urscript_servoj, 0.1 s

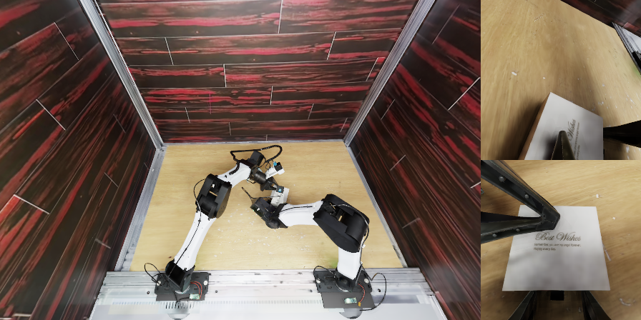R joints 51 110 54 -13 46 62, 320 -98 17, 71 -27 -65, -34 -94 2, 45. L joints -32 146 117 -37 59 34, 387 -108 49, -28 -83 -48, -91 7 42, 0. Camera -112 61 892, 63 1 -78, -1 -100 -3
servoj([0.8934, 1.9273, 0.9403, -0.2345, 0.8086, 1.0738]) # right
rq_move(133) # right
servoj([-0.5652, 2.5527, 2.0391, -0.6381, 1.0316, 0.6001]) # left
rq_move(255) # left

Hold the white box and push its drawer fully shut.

servoj([0.8957, 1.9230, 0.9408, -0.2300, 0.8175, 1.0759]) # right
rq_move(131) # right
servoj([-0.5666, 2.5590, 2.0298, -0.6402, 1.0115, 0.5959]) # left
